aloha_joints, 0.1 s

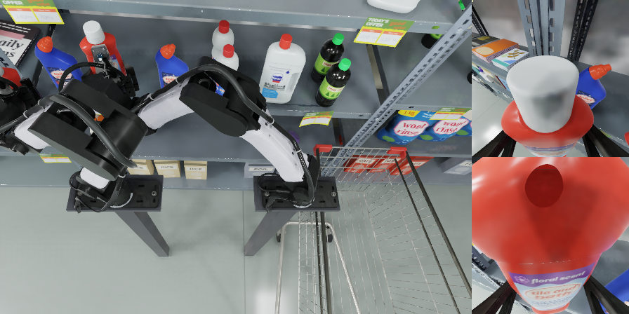R joints 71 133 84 31 53 16, 311 272 -199, 93 29 -20, 30 -95 -1, 79. L joints 65 66 20 19 33 14, 217 481 -172, 81 46 -37, 50 -87 1, 75. Camera -253 10 476, 42 -9 -90, -2 -100 9
[1.135, 1.143, 0.347, 0.338, 0.575, 0.245, 0.82, 1.244, 2.327, 1.458, 0.533, 0.918, 0.273, 0.86]

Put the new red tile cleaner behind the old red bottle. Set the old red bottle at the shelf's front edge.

[1.135, 1.143, 0.347, 0.338, 0.575, 0.245, 0.38, 1.218, 2.536, 1.806, 0.219, 1.131, 0.473, 0.43]
